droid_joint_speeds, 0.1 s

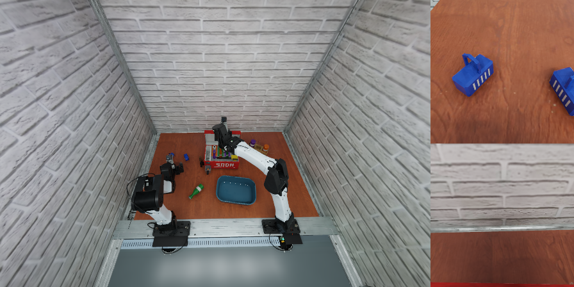R joints 43 121 114 -24 41 21, 503 6 266, 91 -4 -41, -5 -100 0, 36. L joints 7 94 21 47 -1 0, 383 348 63, 89 13 -44, 14 -99 -1, 94. Camera -124 69 906, 63 -1 -77, -2 -100 0

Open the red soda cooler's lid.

[-0.13, 0.28, 0.23, 0.27, -0.08, -0.18, 0.67, 0.00, 0.00, 0.00, 0.00, 0.00, 0.00, 0.00]
